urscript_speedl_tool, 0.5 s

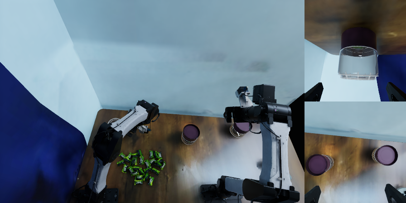R 384 656 384, -1 88 48, 100 0 3, 95. L -154 842 429, -68 71 20, -25 3 -97, 95. Camera 959, 0 82 57, 100 0 0

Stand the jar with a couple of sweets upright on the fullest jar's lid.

speedl(in_tool([0.000, 0.000, 0.000, 0.00, 0.00, 0.00]), a=5) # right
rq_move(0) # right
speedl(in_tool([0.000, 0.000, 0.002, 0.00, 0.00, -0.01]), a=5) # left
rq_move(0) # left
